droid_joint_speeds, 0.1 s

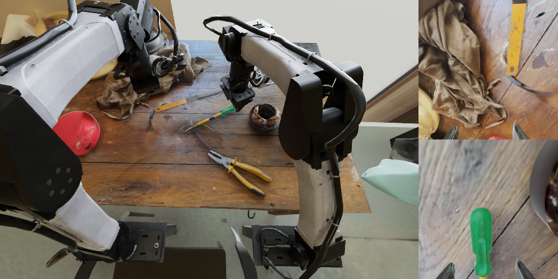R joints 21 135 117 -72 0 82, 427 -67 50, -1 -1 -100, -87 -49 2, 50. L joints -9 109 94 -59 -10 61, 427 196 143, 30 14 -94, -87 -35 -33, 45. Camera 65 7 580, 39 1 -92, 2 -100 0

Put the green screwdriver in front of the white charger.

[0.05, 0.18, -0.01, 0.20, 0.00, 0.01, 0.46, 0.00, 0.00, 0.00, 0.00, 0.00, 0.00, 0.49]
